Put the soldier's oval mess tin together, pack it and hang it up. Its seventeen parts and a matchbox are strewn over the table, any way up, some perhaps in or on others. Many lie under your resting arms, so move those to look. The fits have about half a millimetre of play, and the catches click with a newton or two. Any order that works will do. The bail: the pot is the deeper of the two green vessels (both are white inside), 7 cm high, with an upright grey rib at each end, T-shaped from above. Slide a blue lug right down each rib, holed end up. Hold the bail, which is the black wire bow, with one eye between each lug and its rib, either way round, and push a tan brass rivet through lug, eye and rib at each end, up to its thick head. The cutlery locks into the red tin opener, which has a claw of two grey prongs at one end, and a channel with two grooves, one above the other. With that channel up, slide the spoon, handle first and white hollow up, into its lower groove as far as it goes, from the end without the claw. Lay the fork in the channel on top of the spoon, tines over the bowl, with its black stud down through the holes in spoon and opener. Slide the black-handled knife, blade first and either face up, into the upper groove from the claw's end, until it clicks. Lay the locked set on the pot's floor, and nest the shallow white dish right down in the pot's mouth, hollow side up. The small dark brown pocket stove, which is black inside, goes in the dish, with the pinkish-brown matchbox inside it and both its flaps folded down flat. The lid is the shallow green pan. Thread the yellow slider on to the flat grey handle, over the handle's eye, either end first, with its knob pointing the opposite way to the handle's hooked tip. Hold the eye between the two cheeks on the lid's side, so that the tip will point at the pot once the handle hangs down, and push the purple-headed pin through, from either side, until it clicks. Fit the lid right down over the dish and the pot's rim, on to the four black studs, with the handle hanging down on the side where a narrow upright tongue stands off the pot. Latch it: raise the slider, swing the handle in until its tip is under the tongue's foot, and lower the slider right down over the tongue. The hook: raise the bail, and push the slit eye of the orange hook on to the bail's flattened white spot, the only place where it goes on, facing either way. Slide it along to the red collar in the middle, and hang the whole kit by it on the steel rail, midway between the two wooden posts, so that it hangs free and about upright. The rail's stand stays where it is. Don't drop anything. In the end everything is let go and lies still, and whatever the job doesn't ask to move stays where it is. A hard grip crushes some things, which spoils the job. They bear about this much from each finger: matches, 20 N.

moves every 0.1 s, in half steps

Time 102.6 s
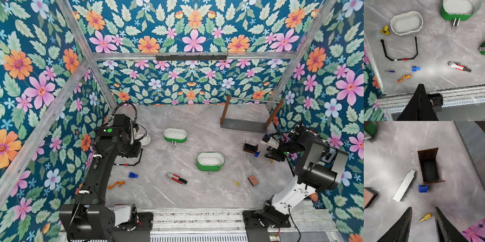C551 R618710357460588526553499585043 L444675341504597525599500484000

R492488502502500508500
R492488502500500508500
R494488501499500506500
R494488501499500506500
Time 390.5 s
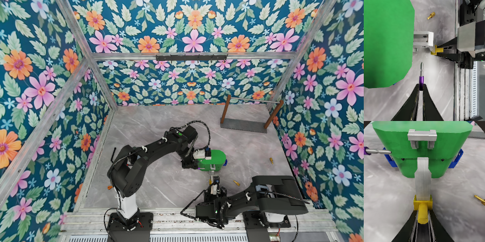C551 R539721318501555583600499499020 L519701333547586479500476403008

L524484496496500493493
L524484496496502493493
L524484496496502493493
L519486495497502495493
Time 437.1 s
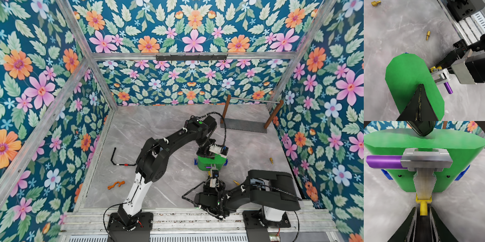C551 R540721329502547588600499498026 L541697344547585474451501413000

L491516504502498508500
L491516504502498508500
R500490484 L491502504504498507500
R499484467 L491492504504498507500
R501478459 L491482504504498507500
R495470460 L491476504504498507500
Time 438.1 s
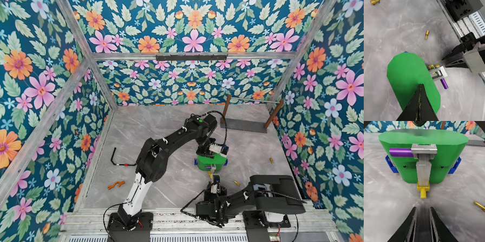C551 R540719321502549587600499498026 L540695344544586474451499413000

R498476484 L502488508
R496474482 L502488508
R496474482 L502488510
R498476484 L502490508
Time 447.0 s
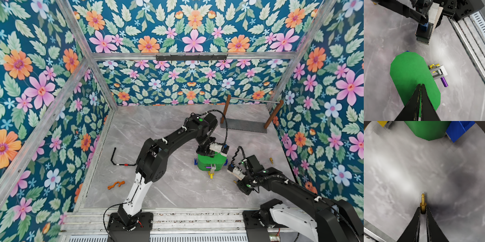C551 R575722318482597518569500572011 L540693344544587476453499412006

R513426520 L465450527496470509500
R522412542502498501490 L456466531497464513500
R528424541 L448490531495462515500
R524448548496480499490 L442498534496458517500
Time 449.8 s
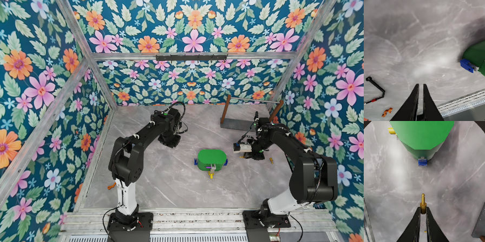C551 R584701347474597502502499600011 L485700363509599504590493457009

L418494519512438518500
L417496515512436516500
L416494511512436516505
L416494511514436517505
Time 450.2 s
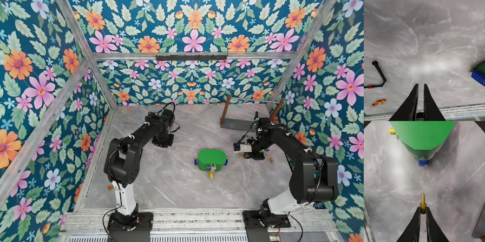C551 R584701347474597501502499600011 L475702364501600507599500485012

L416494509514438517500
L415494507514438517500
L415494505516438517500
L414494502517436519500
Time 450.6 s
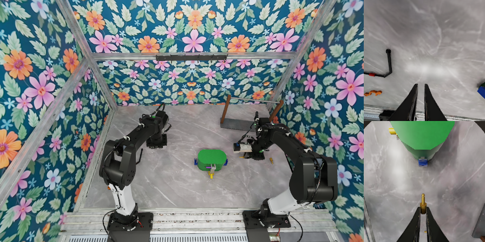C551 R584701347474597501502499600011 L465703363494599508599505513013

L416492499517436519500
L416492499517436519500
L415492495519438520500
L414494493519438520500
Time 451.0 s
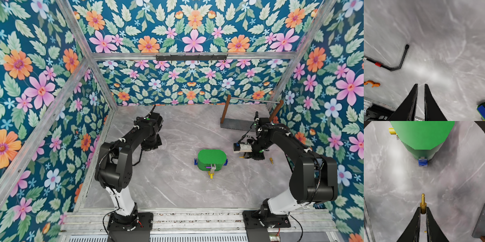C551 R584701347474597501502499600011 L457704362486599509592509537013

L415492489519438520500
L416490491519438520500
L415490487520438522500
L416492485521438522500
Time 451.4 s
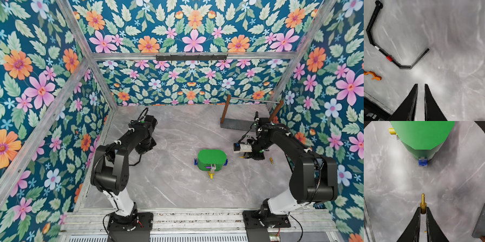C551 R584701347474597501502499600011 L446705358477597509576512564013

L417492480521438522505
L417490480522438524505
L417488480522438524500
L418488476522438524500
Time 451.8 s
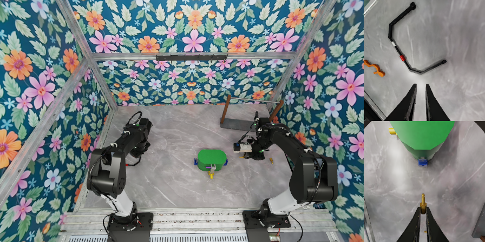C551 R584701347474597501502499600011 L438706354469595508554511583017

L417490472522440526500
L419488470522440526500
L419488470522440526500
L421488471522442526500
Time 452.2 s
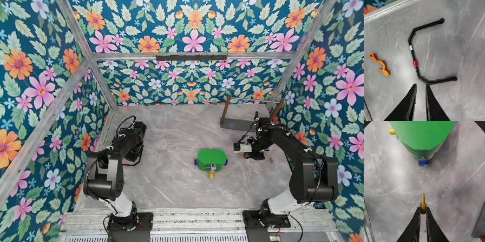C551 R584701347474596502502499600011 L430707350462592505532508594017

L437486478518456523500
L451498485515468519507
L460506489512478518507
L462512488508482517500
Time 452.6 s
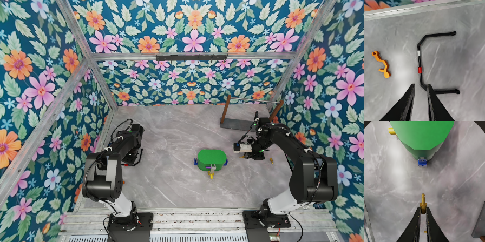C551 R584701347474596502502499600011 L425709347457590503514503599024

L465510492508484517500
L466506496508486515500
L468510493506488515500
L467510491504488516500
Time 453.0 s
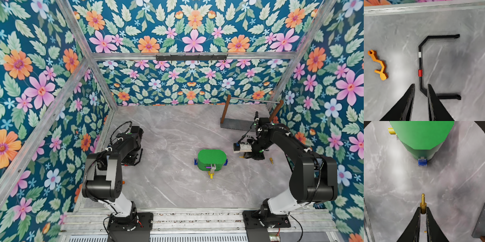C551 R584701347474597501502499600011 L424711347456590505510500599024

L467512491501488514500
L469510491501488514500
L471506490499490515500
L473504490497492515500
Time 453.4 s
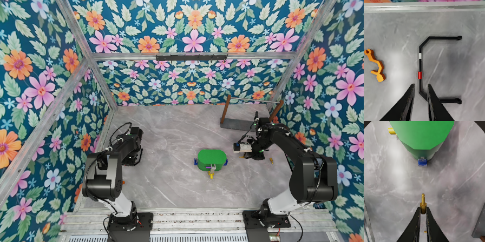C551 R584701347474597501502499600011 L423713347455589505507498600024

L473500490497494513500
L475500489497494513500
L475500489497496513500
L479500490496496511500
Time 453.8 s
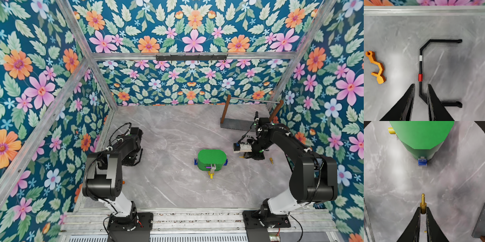C551 R584701347474597501502499600011 L421713347453588504506498600024

L484500491496498509500
L491498496
L495498497
hold
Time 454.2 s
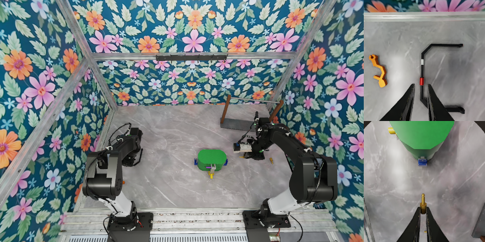C551 R584701347474597501502499600011 L420713346449586503505499600024

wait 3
L494516499
L488530501
L486532501
L488530509
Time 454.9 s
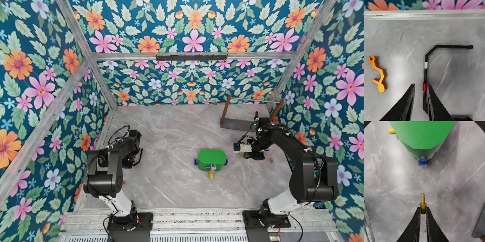C551 R584701347474597501502499600011 L417717344449586500503502600024

L489522515506504499500
L491520516506504499500
L493516514503504497500
L495516515503504497500
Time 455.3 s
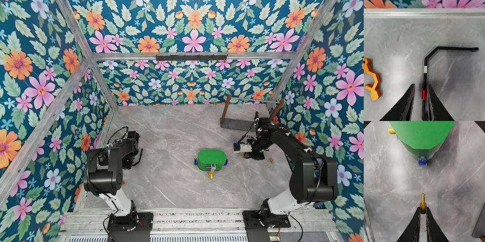C551 R584701347474597501502499600011 L415719345449586500502501600024

L495516514503504497500
L496518511503504497500
L496516511503504497500
L500510510503504497500
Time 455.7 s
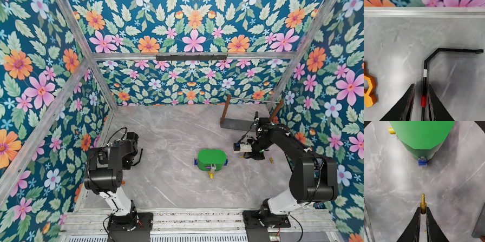C551 R584701347474597501502499600011 L414722345449586500502501600024

L503506512503506497500
L504504509503506497500
L504502509
L504502509
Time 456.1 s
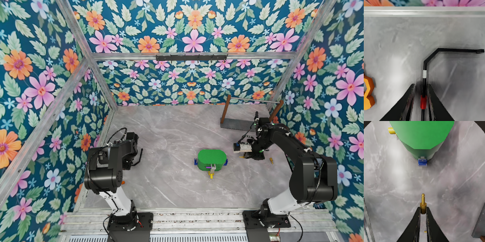C551 R584701347474597501502499600011 L414722345449586501503500600024

L504500509
L504500509
L503500505
L503500503
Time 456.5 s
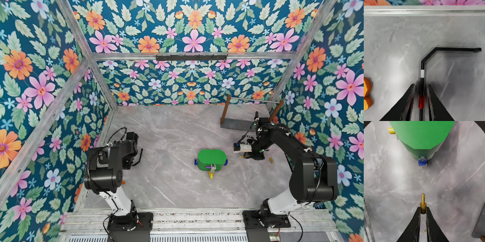C551 R584701347474597501502499600011 L414722346450586502504500600024

hold
hold
L500500500500498500476
L500498500500498500476
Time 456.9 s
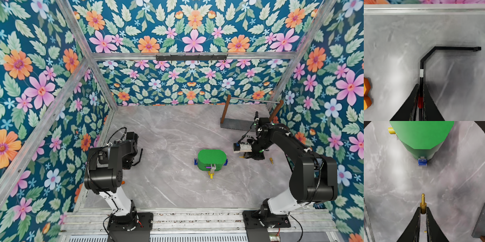C551 R584701347474597501502499600011 L414722346450587503505499600008

L500498500500498500491
L500498500500498500495
L500498500500500500495
L500498500500500500495
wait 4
R487528499 L502474500
R475554500 L506450501500502500495
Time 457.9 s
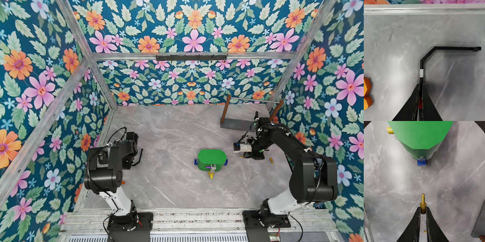C551 R583702348474597503502498600011 L414722346450587502505501600006

R470566497 L507440503
R466558496 L515422511502510501495
R467540501 L525416511502516501495
R466530504 L532408507500522502495
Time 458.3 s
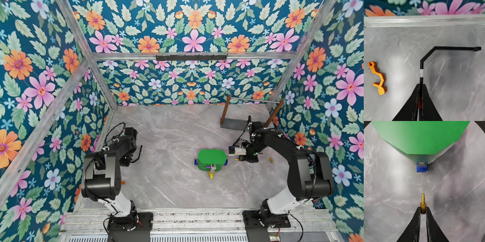C551 R579709348474597502502499600011 L416711347450587504507499600006

R475524500 L526430506500520500495
R476520495 L528430506498522500495
R478514493 L532430505496524501495
R473512490 L541416509498530500495
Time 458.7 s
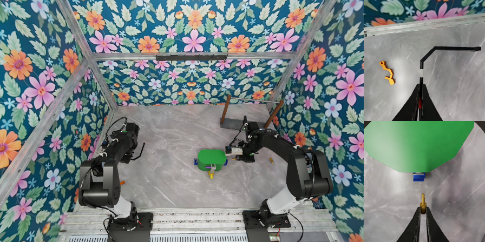C551 R575710349474596503502497600011 L420701348451587509517500599006

R479512489 L533430511500524502495
R489512488 L539434509500530502495
R495512489 L551438509499538502495
R497512488 L548444511498536500495
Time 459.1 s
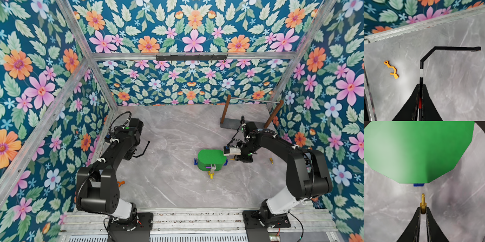C551 R574710349474596503503497600011 L426691349453587515531501595006

R497512488 L556444518502542500495
R497512488 L562452518502546500495
R495510489 L574462520502554501495
R496506493 L579466523504558501495
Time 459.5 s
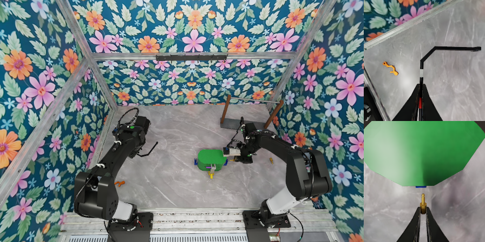C551 R573712348474597502503499600011 L435686350457587524552502586006

R497502497 L578474527506558501495
L579478529506558499495
L581484532508558498495
L584486534508560498495
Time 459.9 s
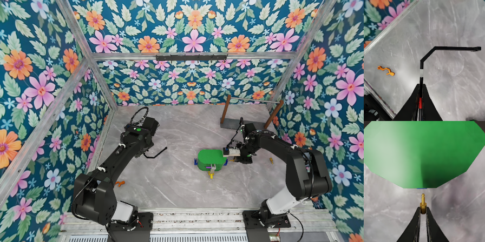C551 R573712347474597502503499600011 L445685352464588532571504570006

L586488535510560498495
L586490533509560496495
L588490533509560496495
L590492532509560496495
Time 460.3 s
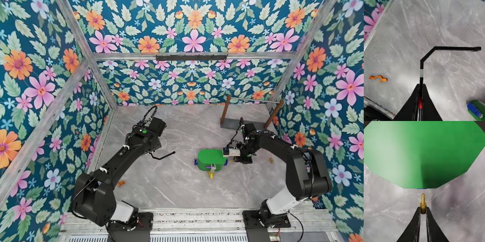C551 R573712347474597502503499600011 L456685355475588540588503548006

L592494532509562496495
L592496532507562496495
L594498532507562496495
L596500533507562496495
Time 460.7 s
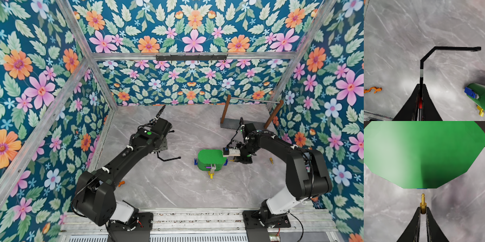C551 R573712347474597502503499600011 L469685357489588545598503518006

L601496536509562496495
L601492538509562496495
L604486539511564493495
L606480541512564491495
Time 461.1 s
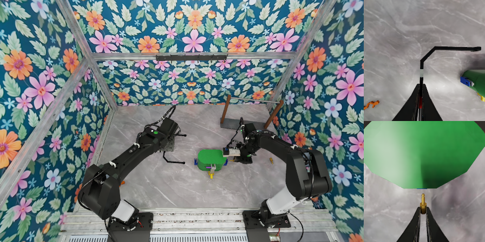C551 R573712347474597502503499600011 L478687359500589545600504494006

L608480539512564491495
L609480536512564491495
L611482536512566489495
L611482534512566489495
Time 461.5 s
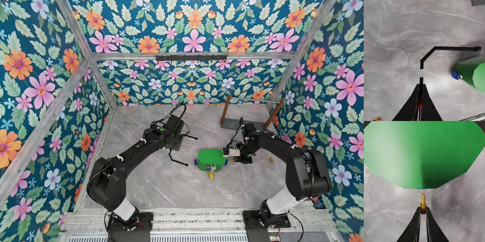C551 R573712347474597502503499600011 L491688362515590541593502463006

L610482532512566489495
L612482529512566489495
L611480527512566489495
L609482526512566489495
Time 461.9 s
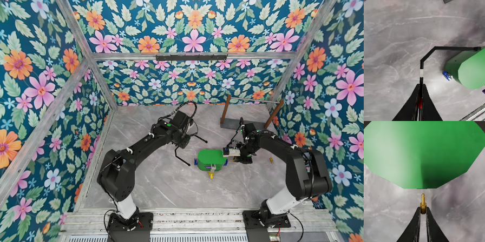C551 R573712347474597502503499600011 L504688366527589536579501438006

L608484524510566489495
L605486519508566490495
L604488515506566492495
L603490509506566492495
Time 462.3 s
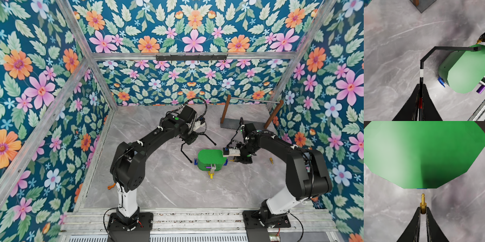C551 R573712347474597502503499600011 L516687370537589527559501419006

L602494507504566493495
L599500504504568493495
L599506502503568493495
L596514498503568493495
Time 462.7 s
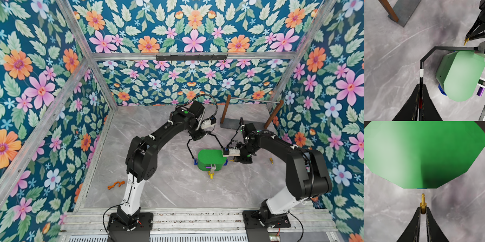C551 R573712347474597502503499600011 L529688374544588517533501406006

L595522494501566494495
L592530491500566492495
L569524486498550492495
L550532478497538495495
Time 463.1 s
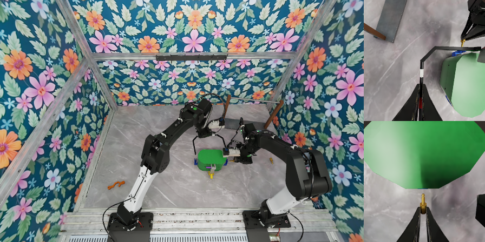C551 R573712347474597501502499600011 L539693376546588506510502400006

L537536473495530495495
L536534479498524492495
L536536487500518490495
L533526490500512490495
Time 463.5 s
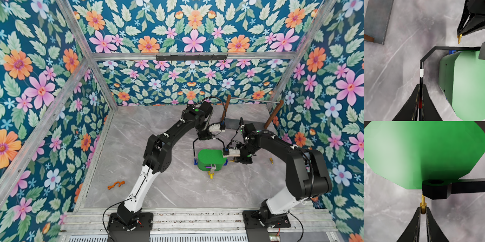C551 R573712347474597501502499600011 L540697374547588500502499400006

L529532493500510492495
L523534495503508495495
L519538495503508495495
L518534498504508499495
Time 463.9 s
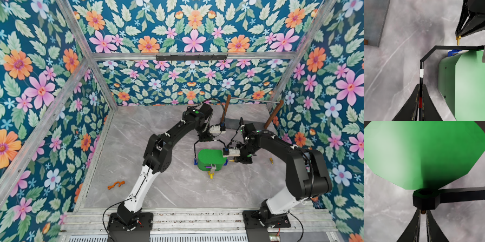C551 R573712347474597501502499600011 L542700373550587498501497400006

L514526499506506499495
L514526499506506501495
L513532501506506501495
L513532501506506501495
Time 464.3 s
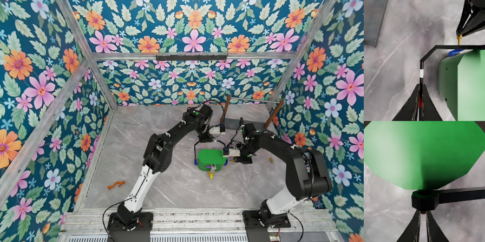C551 R573712347474597502502499600011 L542702373550586497500497400006

L513528501506506501495
L511524502506506501495
L510520500508506500495
L510520500506506501495
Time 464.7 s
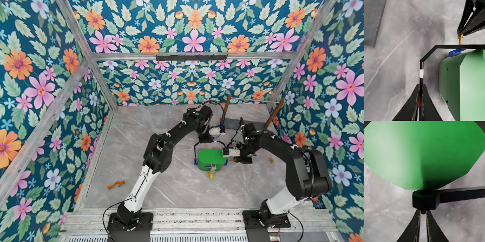C551 R573712347474597502502499600011 L542703373551586497500496400006

L511518502509506502495
L511512502509504502495
L508512500507504503495
L506512501505502503495
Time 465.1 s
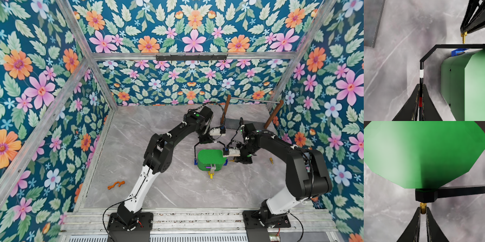C551 R573712347474597502502499600011 L543704373550587499499499400006

L504506499
L504498501
L502498501
L502498501
L504498501
L506498499
L508498498
